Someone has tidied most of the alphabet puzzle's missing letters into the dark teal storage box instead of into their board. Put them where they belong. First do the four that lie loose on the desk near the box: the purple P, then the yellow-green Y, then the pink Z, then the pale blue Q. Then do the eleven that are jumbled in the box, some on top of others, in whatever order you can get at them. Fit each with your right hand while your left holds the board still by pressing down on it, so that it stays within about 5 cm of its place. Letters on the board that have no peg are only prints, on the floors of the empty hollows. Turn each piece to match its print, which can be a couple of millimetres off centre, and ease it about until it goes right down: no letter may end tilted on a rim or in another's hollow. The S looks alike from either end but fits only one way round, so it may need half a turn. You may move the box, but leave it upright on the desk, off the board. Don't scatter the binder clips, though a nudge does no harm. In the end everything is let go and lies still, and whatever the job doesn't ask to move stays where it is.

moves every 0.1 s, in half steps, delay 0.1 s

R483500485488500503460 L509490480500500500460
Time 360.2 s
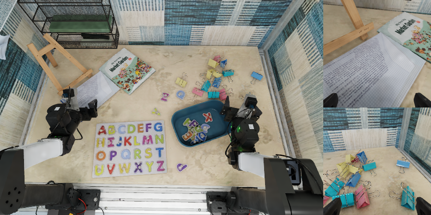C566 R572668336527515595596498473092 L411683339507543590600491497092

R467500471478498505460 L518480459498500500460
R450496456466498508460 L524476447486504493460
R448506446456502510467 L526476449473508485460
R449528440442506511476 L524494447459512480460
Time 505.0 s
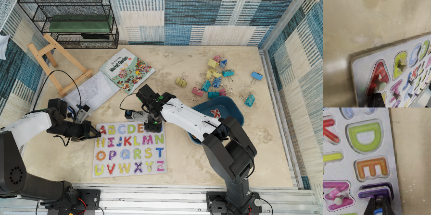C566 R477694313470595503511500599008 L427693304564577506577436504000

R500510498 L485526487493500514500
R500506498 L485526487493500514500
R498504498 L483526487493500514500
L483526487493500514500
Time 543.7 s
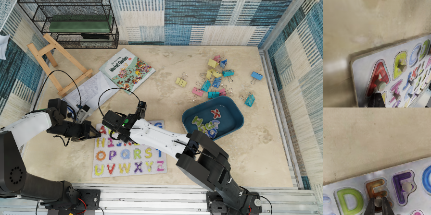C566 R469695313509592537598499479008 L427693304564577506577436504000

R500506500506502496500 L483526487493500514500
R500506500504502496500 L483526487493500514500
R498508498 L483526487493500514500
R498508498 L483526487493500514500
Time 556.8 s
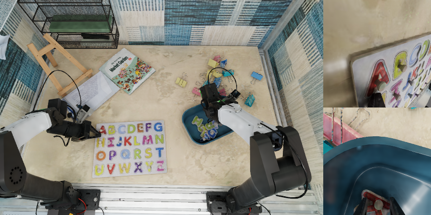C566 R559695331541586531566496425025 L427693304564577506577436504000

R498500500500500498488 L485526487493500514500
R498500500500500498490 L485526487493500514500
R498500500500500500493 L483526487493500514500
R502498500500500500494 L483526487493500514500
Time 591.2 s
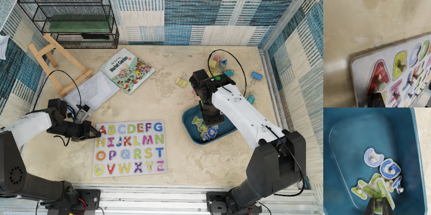C566 R544676314527596495521489403009 L427693304564577506577436504000

R484462491504442496500 L483526487493500514500
R481472489502442494500 L483526487493500514500
R481478489502442492500 L483526487493500514500
R479484487502442492500 L483526487493500514500
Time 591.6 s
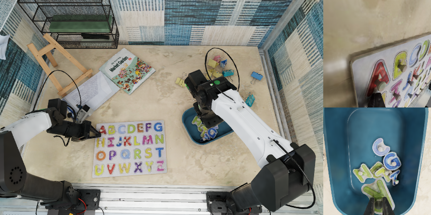C566 R539670313525597505546493412009 L427693304564577506577436504000

R479490485502442492500 L483526487493500514500
R477492487504442494500 L483526487493500514500
R476494491506442496500 L483526487493500514500
R472494495508442496500 L483526487493500514500
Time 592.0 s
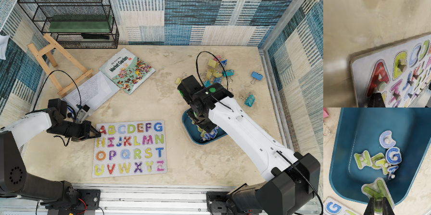C566 R534668310524597511569491428008 L427693304564577506577436504000

R470496497508442498500 L483526487493500514500
R468498499508442498500 L483526487493500514500
R468500499508444498500 L483526487493500514500
R466500498508442500500 L483526487493500514500
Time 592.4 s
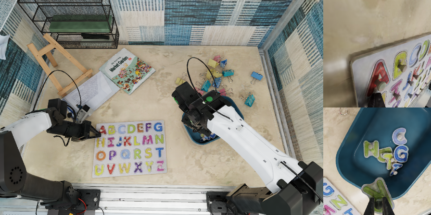C566 R528667308520596518586492450008 L427693304564577506577436504000

R464500498508442500500 L485526487493500514500
R464500498508442502500 L485526487493500514500
R460500498508442504500 L483526487493500514500
R458502496506442506500 L483526487493500514500
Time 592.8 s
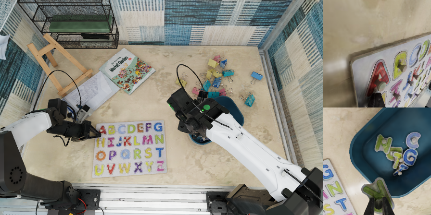C566 R523666306515596525596492475008 L427693304564577506577436504000

R454502494506442506500 L483526487493500514500
R454502494506442506500 L483526487493500514500
R452502494506440506500 L483526487493500514500
R452502494504440508500 L483526487493500514500
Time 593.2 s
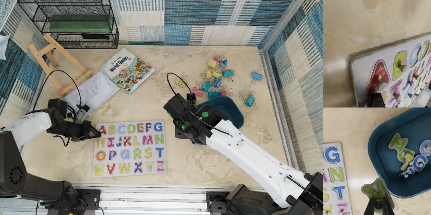C566 R517667304507596528600492502008 L427693304564577506577436504000

R452500494504440508500 L483526487493500514500
R450500494504440508500 L483526487493500514500
R450500492506440508500 L483526487493500514500
R450500492504440510500 L483526487493500514500
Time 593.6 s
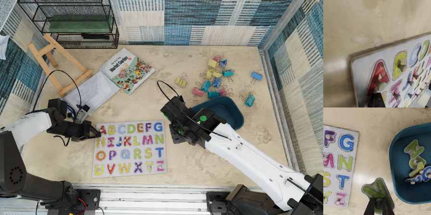C566 R511667302498596528596494529008 L427693304564577506577436504000

R450500490504440510500 L483526487493500514500
R448500492504440510500 L483526487493500514500
R446500490504438510500 L483526487493500514500
R446500490504438510500 L483526487493500514500
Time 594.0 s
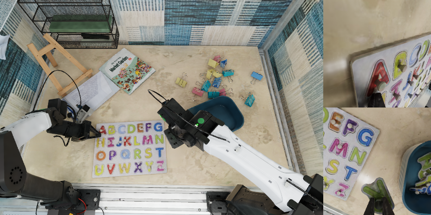C566 R505667299489596526585495553008 L427693304564577506577436504000

R446500492504438510500 L483526487493500514500
R442500493502438510500 L483526487493500514500
R440502495502438510500 L485526487493500514500
R436500497503438512500 L485526487493500514500
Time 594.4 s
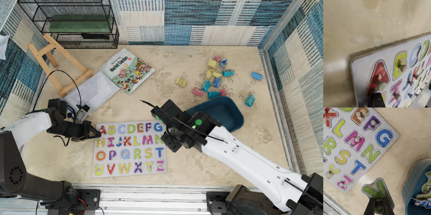C566 R500667296482596521567496574008 L427693304564577506577436504000

R438498495503438512500 L483526487493500514500
R436496495503438514500 L483526487493500514500
R438496493501438514500 L483526487493500514500
R438498491501438512500 L483526487493500514500
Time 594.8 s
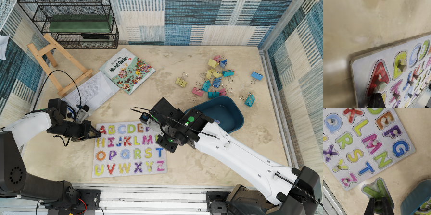C566 R493667294475596514544498590008 L427693304564577506577436504000

R439498489499438512500 L483526487493500514500
R443500485498436510500 L483526487493500514500
R447504482496436510500 L483526487493500514500
R447506480496438508500 L483526487493500514500
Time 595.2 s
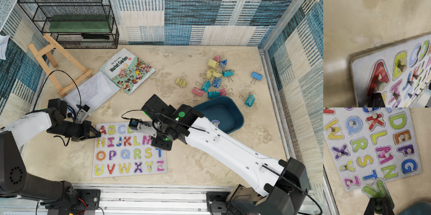C566 R486667293470595506518499598008 L427693304564577506577436504000

R449510480496438508500 L483526487493500514500
R449512480494438508500 L483526487493500514500
R451514478494438508500 L483526487493500514500
R453518478494438508500 L483526487493500514500
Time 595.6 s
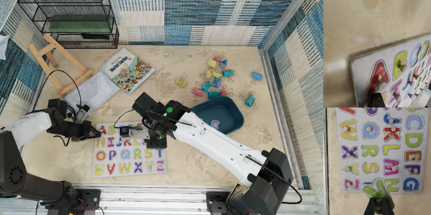C566 R479668291468595497491500600008 L427693304564577506577436504000

R455520476492438508500 L483526487493500514500
R459524478492438506500 L483526487493500514500
R461526480492438506500 L483526487493500514500
R465532478492438506500 L485526487493500514500
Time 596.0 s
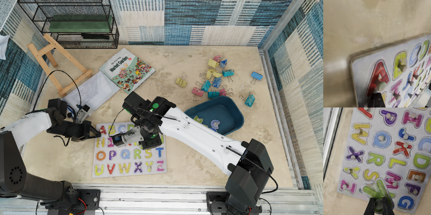C566 R473670289470594487464501593008 L427693304564577506577436504000

R469534475490438506500 L483526487493500514500
R473538477490438506500 L483526487493500514500
R475540479488438505500 L483526487493500514500
R481542481488438505500 L483526487493500514500
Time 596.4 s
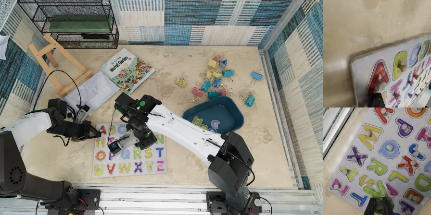C566 R469675287475594478439502579008 L427693304564577506577436504000

R485544479488438505500 L483526487493500514500
R491546478488438503500 L483526487493500514500
R495546478488440503500 L485526487493500514500
R497544482488450503500 L485526487493500514500
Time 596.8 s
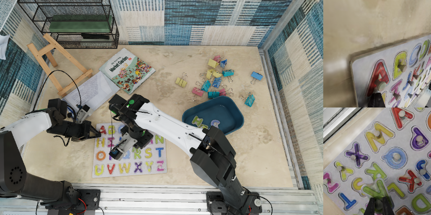C566 R466681286482594471419503559008 L427693304564577506577436504000

R503542482488460501500 L483526487493500514500
R503536484490470500500 L483526487493500514500
R501532486490476500500 L483526487493500514500
R501532488492480500500 L483526487493500514500
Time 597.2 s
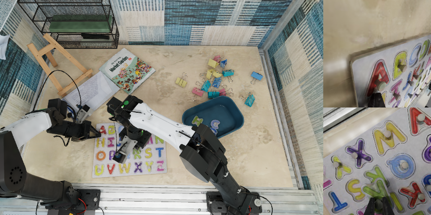C566 R466686285487593466410504544008 L427693304564577506577436504000

R502530490492484500500 L483526487493500514500
R504530490492488498500 L483526487493500514500
R502532490492492498500 L483526487493500514500
R502530490492494498500 L483526487493500514500
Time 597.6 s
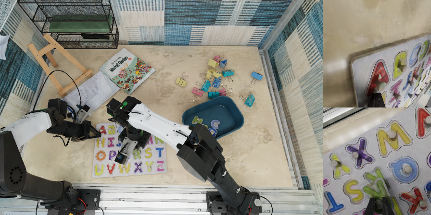C566 R467688285489593465408504538008 L427693304564577506577436504000

R502528490494496498500 L483526487493500514500
R502524490494496498500 L483526487493500514500
R502524490494496498500 L483526487493500514500
R502524490494498498500 L483526487493500514500
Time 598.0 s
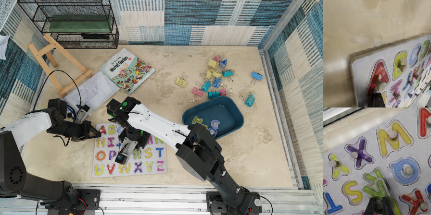C566 R466689285489593464407504537008 L427693304564577506577436504000

R504524492494498498500 L483526487493500514500
R504522492494498498500 L483526487493500514500
R502514494494498500500 L483526487493500514500
R498506496 L483526487493500514500
R498498496 L483526487493500514500
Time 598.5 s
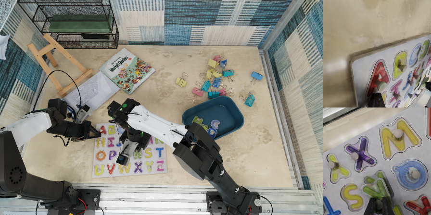C566 R467692284491592463407506536008 L427693304564577506577436504000

R498496498 L483526487493500514500
L483526487493500514500
L483526487493500514500
L485526487493500514500
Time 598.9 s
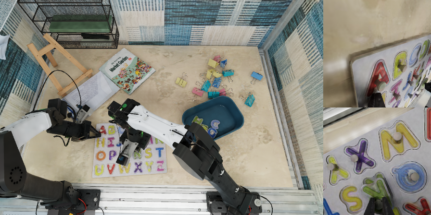C566 R467692284490592462407505535008 L427693304564577506577436504000

L485526487493500514500
L483526487493500514500
R504502500502498506500 L483526487493500514500
R506508498505498514500 L483526487493500514500
R504506500507498514500 L483526487493500514500
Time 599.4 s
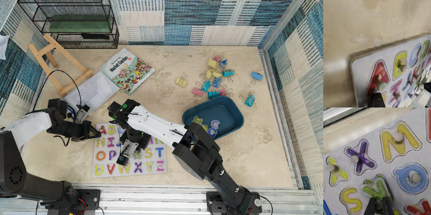C566 R467693283490591461407505535008 L427693304564577506577436504000

R494492504509498514500 L483526489495500514500
R492494508508498508500 L483526487493500514500
R492496508506498506500 L483526487493500514500
R492500508506498506500 L483526487493500514500
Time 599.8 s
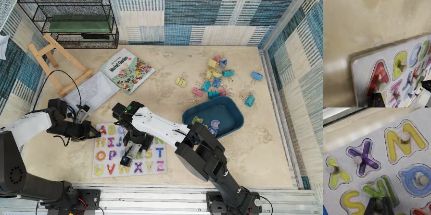C566 R468694282487591460406502535008 L427693304564577506577436504000

R492504508506498506500 L483526487493500514500
R492504508506500506500 L483526487493500514500
R492502508508500504500 L483526487493500514500
R492502508508500504500 L483526487493500514500
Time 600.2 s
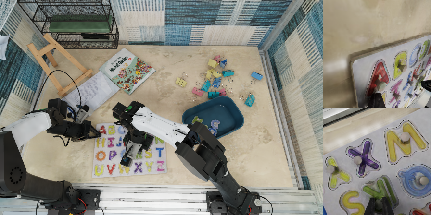C566 R468694282486591460406501535008 L427693304564577506577436504000

R492502508508498504500 L483526487493500514500
R492502508508498504500 L483526487493500514500
R492502508508500504500 L483526487493500514500
R492502508508500502500 L483526487493500514500
R492502508506500502500 L483526487495500514500
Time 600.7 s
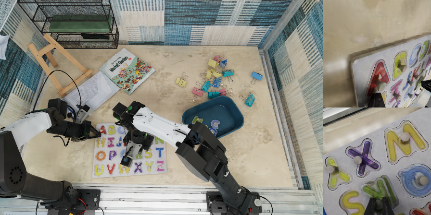C566 R468694282486591461406500535008 L427693304564577506577436504000

R494502508506498502500 L483526487493500514500
R496502508 L485526487493500514500
R496502506 L485526487493500514500
R498502504 L483526487495500514500
R498500504 L483526487493500514500
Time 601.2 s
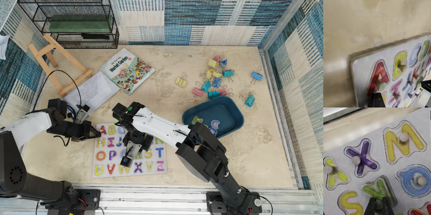C566 R468694283485591462406499534008 L427693304564577506577436504000

L483526487493500514500
L483526487493500514500
L483526487493500514500
R500502496 L483526487493500514500
R498504492502498502500 L483526487493500514500
R495506488 L483526487493500514500
R497504488502496502500 L483526487493500514500
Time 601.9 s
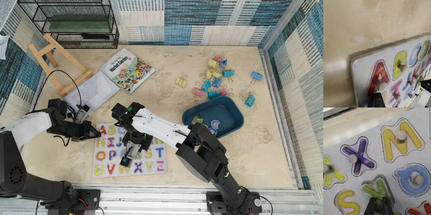C566 R467695283485592464406497534008 L427693304564577506577436504000

R497504488 L483526487493500514500
R500506490496498500500 L483526487493500514500
R502504490 L483526487493500514500
R502504490 L485526487493500514500
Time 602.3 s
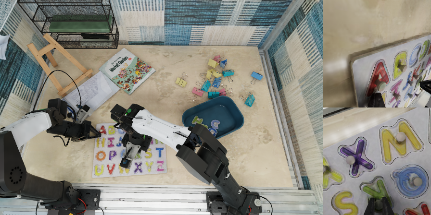C566 R466695283484593466406496533008 L427693304564577506577436504000

R502504490 L485526487493500514500
R502504490 L483526487493500514500
R502504490 L483526487493500514500
R502504490 L483526487493500514500
R502504490 L483526487493500514500
R502504490 L483526487493500514500
R502504490 L483526487493500514500
R502504490 L483526487493500514500
R502504490 L483526487493500514500
R502504490 L483526487493500514500
R502504490 L483526487493500514500
R502504490 L483526487493500514500
R504502494498504496500 L483526487493500514500
R508500498500508494500 L485526487493500514500
R508502498500498498500 L483526487493500514500
R508502496502490502500 L483526487495500514500
R506502492500498498500 L483526487493500514500
R503502486496508494500 L485526487493500514500
R501502484496504494500 L483526487493500514500
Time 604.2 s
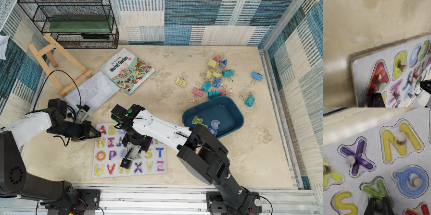C566 R466695283483593466405495532008 L427693304564577506577436504000

R501502484496498496500 L483526487493500514500
R501502484494498498500 L483526487493500514500
R501502484494498498500 L483526487493500514500
R501502484494498498500 L483526487493500514500
R501502484494498498500 L483526487493500514500
R501502484494498498500 L483526487493500514500
R501502484494498498500 L483526487493500514500
R501502484 L483526487493500514500
R501502484 L483526487493500514500
R501500486 L483526487495500514500
R501502486 L485526487495500514500
R501502486 L485526487493500514500
R501502486 L485526487493500514500
R501500486 L483526487493500514500
R501502486 L483526487493500514500
R501502486 L483526487493500514500
R501502486 L483526487493500514500
R501502486 L483526487493500514500
R501502486 L483526487493500514500
R501502488 L483526487493500514500
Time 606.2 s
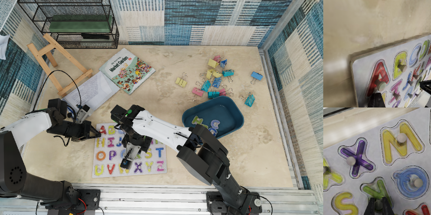C566 R466695282484593466405495532008 L427693304564577506577436504000

R500500494 L483526489495500514500
R502500494 L483526489495500514500
R502500494 L483526489495500514500
R502500494 L483526489495500514500
R502500494 L483526489495500514500
R500500496 L483526489495500514500
R502500496 L483526489495500514500
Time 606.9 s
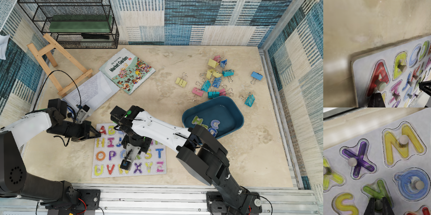C566 R466695281484592465405495532008 L427693304564577505577436504000

L483526489495500514500
L483526489495500514500
L483526489495500514500
L483526489495500514500
L485526489495500514500
R502502500498502500500 L485526489495500514500
R500504498494502500500 L483526489495500514500
R500504498494502502500 L483526489495500514500
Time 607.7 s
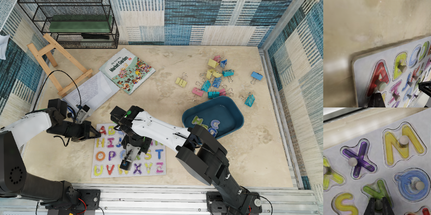C566 R466695281484592464405496532008 L427693304564577505577436505000

R500504500492502502500 L483526489495500514500
R502504504494502502500 L484526491495500514500
R502504506 L484526491495500514500
R504506506496500502500 L484526491495500514500
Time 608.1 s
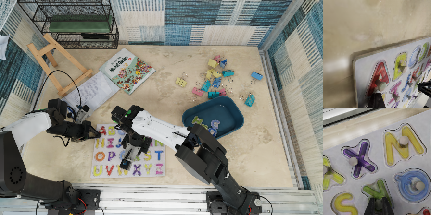C566 R466695280482590461406496533008 L427693304564577505576436505000

R504506508 L484526491495500514500
R504506508 L484526491495500514500
R504504508 L484526491495500514500
R504504508 L484526491495500514500
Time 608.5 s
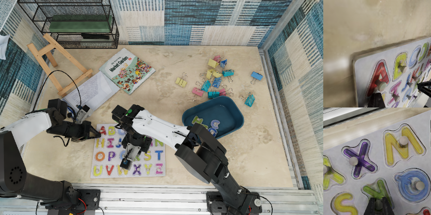C566 R466695280482590460406495533008 L427693304564577505576436505000

R504504508 L484526491495500514500
R504504508 L484526491495500514500
R502504508 L484526491495500514500
R502504506 L484526491495500514500
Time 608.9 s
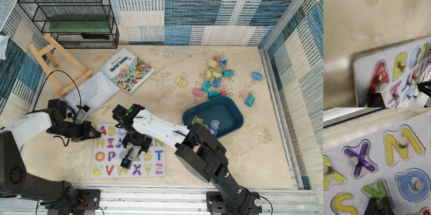C566 R466695280481589458405495532008 L427693304564577505576436505000

R504504506 L484526491495500514500
R502504506 L484526491495500514500
R502504506 L484526491495500514500
R502504506 L484526491495500514500
R502504506 L484526491495500514500
R502504506 L484526491495500514500
R502504506 L484526491495500514500
R502504506 L484526491495500514500
R502500502502500500521 L484526491495500514500
R500496500500500500521 L484526491495500514500
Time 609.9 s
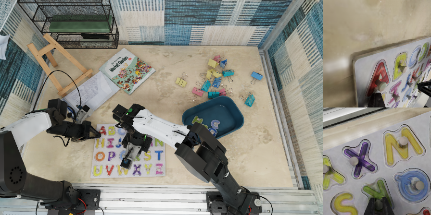C566 R466696280481589458405495532011 L427693304564577505576436505000

R498492500500500500514 L484526491495500514500
R506490498 L484526491495500514500
R506478498 L484526491495500514500
R508468498 L484526491495500514500
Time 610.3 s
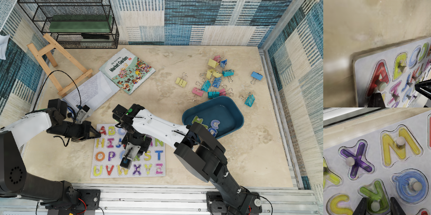C566 R465696280480588458406494533028 L427693304564577505576436505000

R508448498 L484526491495500514500
R504428500 L484526491495500514500
R494430506506500504500 L484526491495500514500
R492442506506500506500 L484526491495500514500
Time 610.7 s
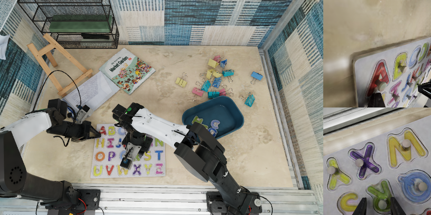C566 R467693280484588456405499532028 L427693304564577505576436505000

R496454504506500506500 L484526491495500514500
R492456504506500508500 L484526491495500514500
R490458506508500508500 L484526491495500514500
R490458508508500510500 L484526491495500514500
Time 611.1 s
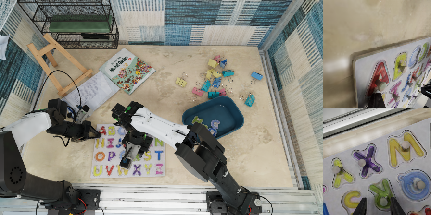C566 R467692279485588455405500532028 L427693304564577505576436505000

R488458509508500510500 L484526491495500514500
R490462508506500510500 L484526491495500514500
R492468506506500508500 L484526491495500514500
R496484502 L484526491495500514500
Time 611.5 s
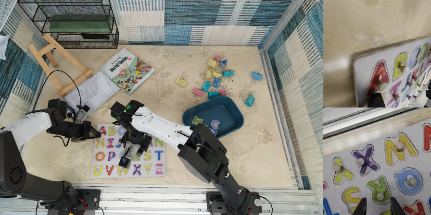C566 R466688280482589457405497532028 L427693304564577505576436505000

L484526491495500514500
R500506498 L484526491495500514500
R500508500 L484526491495500514500
R502508500 L484526491495500514500
R502506500 L484526491495500514500
R500506500 L484526491495500514500
R500506500 L484526491495500514500
R500506500 L484526491495500514500
R500506500 L484526491495500514500
R500506500 L484526491495500514500
R502484500498510498492 L484526491495500514500
R504464500500518498492 L484526491495500514500
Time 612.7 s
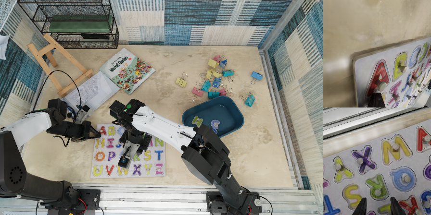C566 R466686280481589459406495532027 L427693304564577505576436505000

R512442503500532498494 L484526491495500514500
R520422507502542500500 L484526491495500514500
R537416512504550502500 L484526491495500514500
R547424518504554502500 L484526491495500514500
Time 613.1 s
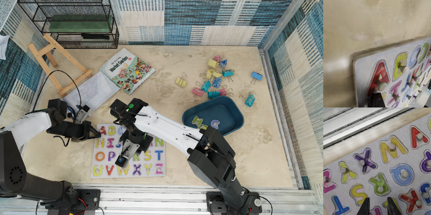C566 R467680280478590461411497545020 L427693304564577505576436505000

R555446530504558500500 L484526491495500514500
R556462536506558500500 L484526491495500514500
R556474538506558500500 L484526491495500514500
R556480538508556502500 L484526491495500514500
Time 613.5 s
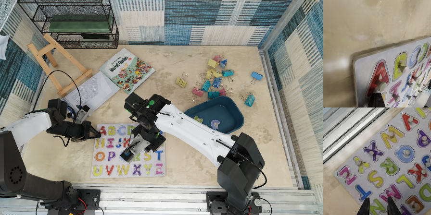C566 R477672282471591469426499567020 L427693304564577505576436505000

R556482542508556504500 L484526491495500514500
R556486542510556504500 L484526491495500514500
R556488544510556504500 L484526491495500514500
R556490544510554504500 L484526491495500514500
